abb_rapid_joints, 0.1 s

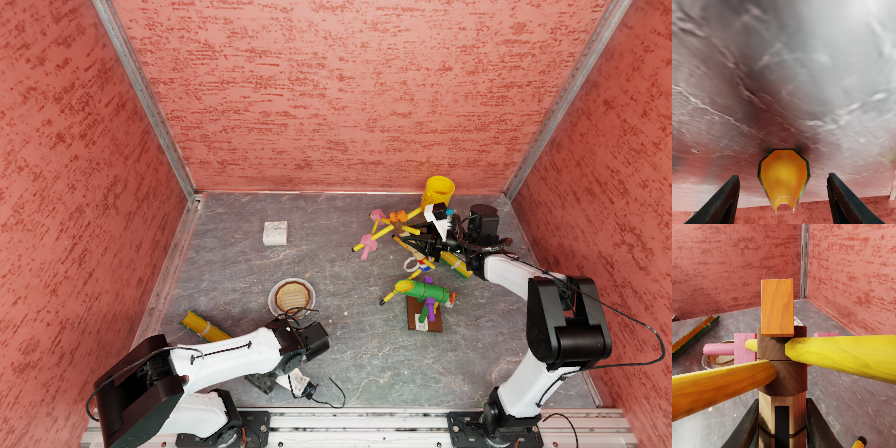R joints 2 100 57 21 -68 -18, 409 -131 198, 31 94 -16, 95 -32 -5, 28. L joints -56 76 36 -61 -21 61, 128 225 38, 19 36 -91, -88 48 0, 63. Camera -116 61 883, 63 -1 -77, 0 -100 1
T_ROB_R: MoveAbsJ [2.3,100.4,57.3,20.5,-67.6,-18.3], vmax, fine, tool0;
T_ROB_R: g_MoveTo 27.9;
T_ROB_L: MoveAbsJ [-56.1,76.4,36.2,-61.2,-21.0,60.6], vmax, fine, tool0;
T_ROB_L: g_MoveTo 62.8;

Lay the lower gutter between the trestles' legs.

T_ROB_R: g_MoveTo 0.0;
T_ROB_L: MoveAbsJ [-55.0,77.1,33.1,-56.8,-22.3,62.1], vmax, fine, tool0;
T_ROB_L: g_MoveTo 63.5;
